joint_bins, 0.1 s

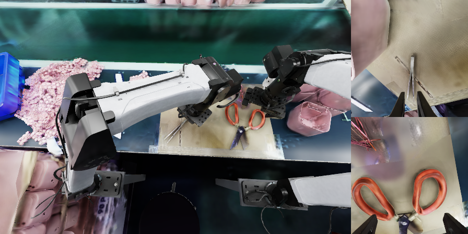R joints 8 97 64 -58 0 30, 283 -272 61, -2 0 -100, -39 -92 1, 86. L joints -57 127 109 -78 -10 -19, 244 -17 78, 9 19 -98, -62 -76 -20, 18. Camera 48 3 565, 36 5 -93, 5 -100 -3

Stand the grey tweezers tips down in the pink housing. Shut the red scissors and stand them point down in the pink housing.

133 128 124 132 128 124 230 129 128 120 137 128 132 45
